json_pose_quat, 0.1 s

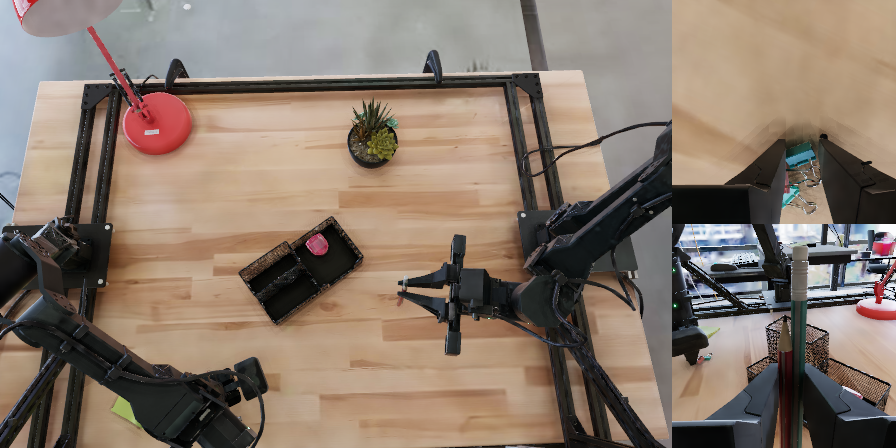R -109 -138 179, 17 98 -13, 98 -17 -2, 11. L -257 177 12, 0 -1 -100, -37 93 -1, 16. Camera -223 -24 869, 31 -2 -95, -3 -100 1
{"right": {"position": [-0.109, -0.138, 0.179], "rotation": [0.430, -0.582, -0.477, -0.499], "gripper": 0.011}, "left": {"position": [-0.257, 0.177, 0.012], "rotation": [0.001, 0.191, -0.982, 0.003], "gripper": 0.016}}

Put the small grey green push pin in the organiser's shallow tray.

{"right": {"gripper": 0.000}, "left": {"rotation": [0.000, 0.191, -0.982, 0.002], "gripper": 0.000}}
